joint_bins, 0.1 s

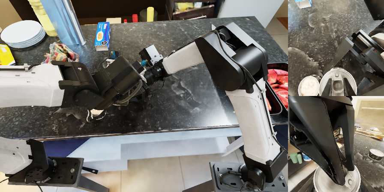R joints 38 134 81 -6 -87 -64, 241 98 96, -60 80 -3, 79 60 10, 64. L joints -58 78 48 -34 -34 -44, 240 102 125, 67 -1 -74, -9 -99 -6, 21. Camera -80 -1 562, 56 3 -83, 3 -100 -1

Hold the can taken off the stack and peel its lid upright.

130 127 128 128 125 127 62 118 125 122 129 119 121 0
